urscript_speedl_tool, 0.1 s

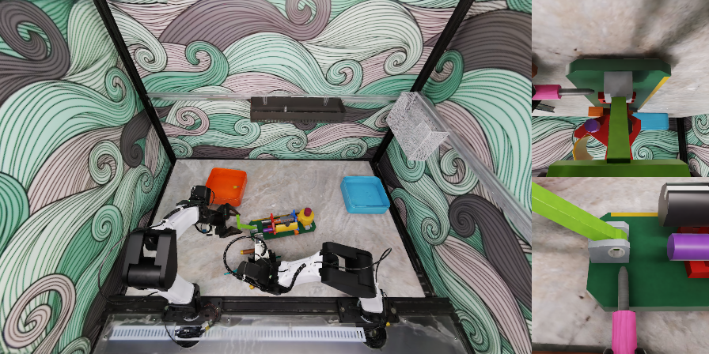R -19 855 346, -15 52 84, 98 -1 19, 13. L -106 787 423, 76 63 14, -19 0 98, 77. Camera 887, 0 76 65, 100 -1 0

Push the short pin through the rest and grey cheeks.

speedl(in_tool([0.008, 0.002, 0.017, 0.00, 0.00, 0.00]), a=5) # right
rq_move(255) # right
speedl(in_tool([0.000, 0.000, 0.000, 0.00, 0.00, 0.00]), a=5) # left
rq_move(158) # left
